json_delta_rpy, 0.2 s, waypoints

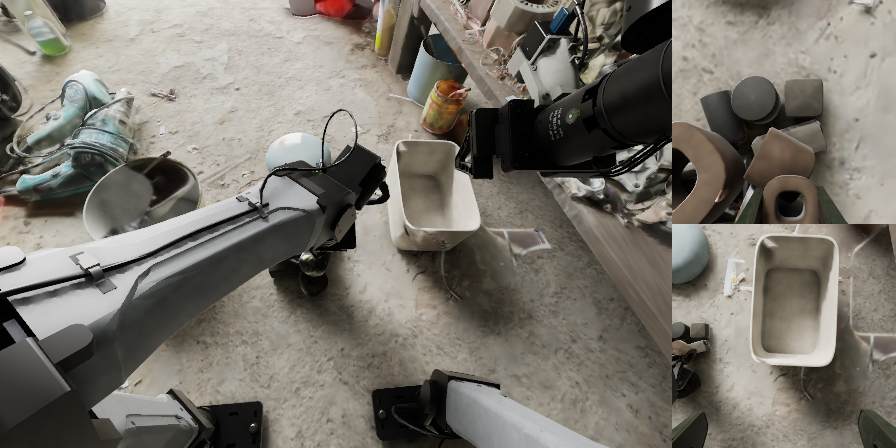R 274 -238 310, 45 -1 -90, -3 -100 -1, 92. L 295 -22 90, 35 1 -94, -3 -100 -2, 32. Camera 60 -10 557, 48 -8 -87, -8 -100 4

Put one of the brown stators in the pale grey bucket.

{"left": {"position": {"x": -1.7, "y": -0.3, "z": 4.8}, "rotation": {"roll": -0.1, "pitch": 1.0, "yaw": -0.8}, "grip": 0.00}}
